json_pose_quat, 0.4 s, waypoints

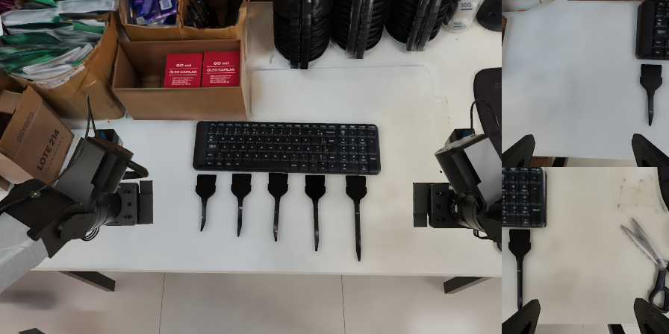R 265 -270 115, 39 -1 -92, 0 -100 1, 91. L 271 273 123, 42 3 -91, 1 -100 -3, 91. Camera 14 3 864, 39 6 -92, 1 -100 -6
{"right": {"position": [0.265, -0.270, 0.115], "rotation": [0.004, 0.980, 0.000, 0.198], "gripper": 0.091}, "left": {"position": [0.271, 0.273, 0.123], "rotation": [0.014, -0.977, -0.001, -0.214], "gripper": 0.091}}

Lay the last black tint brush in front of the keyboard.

{"right": {"rotation": [0.005, 0.980, 0.000, 0.198], "gripper": 0.092}, "left": {"position": [0.265, 0.276, 0.120], "rotation": [0.007, -0.978, 0.003, -0.209], "gripper": 0.092}}
